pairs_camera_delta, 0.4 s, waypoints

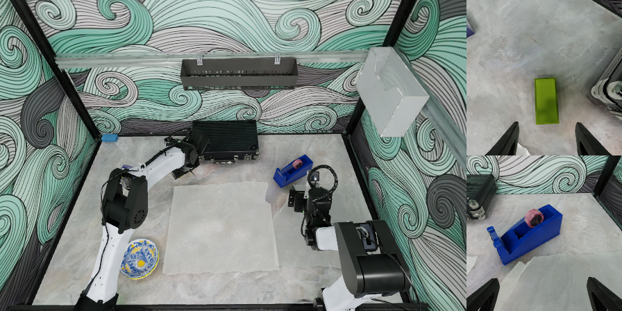R 260 120 945, 10 -43 90, 100 3 -9, 93. L -210 45 1056, -37 17 91, 78 -48 41, 59. Camera 896, -1 -65 -76

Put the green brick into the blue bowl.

R: position x=+0 y=+0 z=+0 | L: position x=-16 y=+8 z=+49 rotation rx=+1.7 ry=-2.7 rz=-0.5 grip=+1
